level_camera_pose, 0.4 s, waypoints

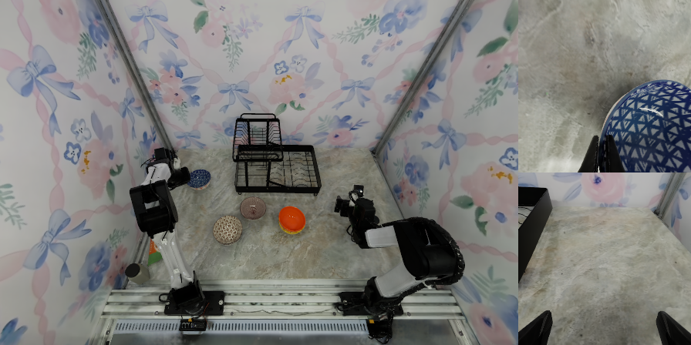R 399 806 503, 16 40 90, 99 -8 -15, 93. L -346 821 618, 14 88 46, 93 -27 24, 5. Camera 882, 0 78 63, 100 0 0
R600701376516540590599492485093 L413705404514588546593473524005

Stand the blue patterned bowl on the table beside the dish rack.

L413705405514588546593473524000
